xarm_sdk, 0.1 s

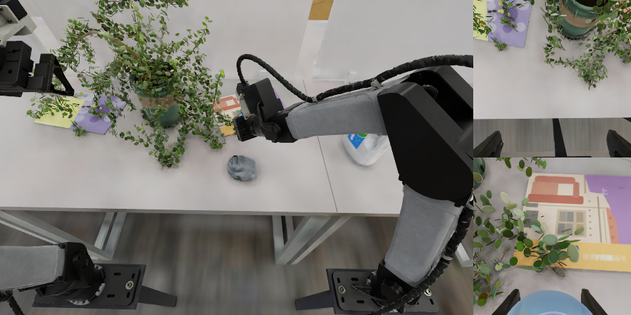R 425 -19 74, 66 30 -69, 42 -91 1, 54. L 272 352 311, 44 -2 -90, 1 -100 2, 93. Camera -47 -2 566, 58 1 -82, 2 -100 0
right.set_servo_cartesian([425.0, -19.3, 74.0, 178.9, -46.6, 25.7])
right.set_gripper_position(490)
left.set_servo_cartesian([272.4, 351.6, 311.0, 178.6, -25.9, 1.0])
left.set_gripper_position(850)

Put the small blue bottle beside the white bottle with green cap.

right.set_servo_cartesian([429.9, -16.1, 86.2, 179.1, -48.6, 25.5])
right.set_gripper_position(447)
